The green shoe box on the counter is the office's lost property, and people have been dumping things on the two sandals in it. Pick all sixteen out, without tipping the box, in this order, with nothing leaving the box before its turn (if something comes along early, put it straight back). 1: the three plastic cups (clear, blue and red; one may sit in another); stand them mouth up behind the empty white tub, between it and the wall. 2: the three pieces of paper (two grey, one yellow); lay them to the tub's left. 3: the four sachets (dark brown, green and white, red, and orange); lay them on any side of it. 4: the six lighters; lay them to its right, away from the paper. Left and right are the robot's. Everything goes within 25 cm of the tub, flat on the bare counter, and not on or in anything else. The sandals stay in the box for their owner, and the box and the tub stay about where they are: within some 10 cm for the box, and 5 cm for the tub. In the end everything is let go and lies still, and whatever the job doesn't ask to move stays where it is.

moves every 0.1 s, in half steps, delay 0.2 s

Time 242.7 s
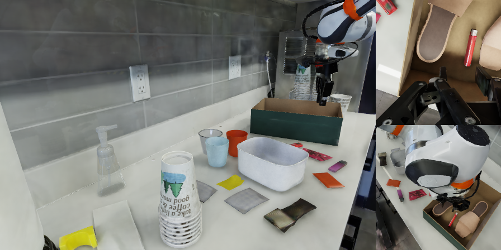C519 R630563477499600501530500595040e651454365

R513476531499510494500
R510470523499506492500
R514470519501504490500
R516472517501504490500
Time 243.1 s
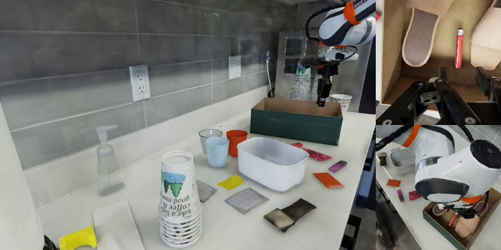C519 R631564482496600500535502594040e653459370

R515476513501504492500
R515482507499502492500
R512488501499502494500
R510494499
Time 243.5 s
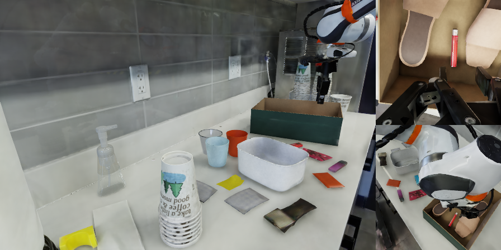C519 R632562484498600500536501593040e652459370

R506498495
R502500496
R500500496
R500502496
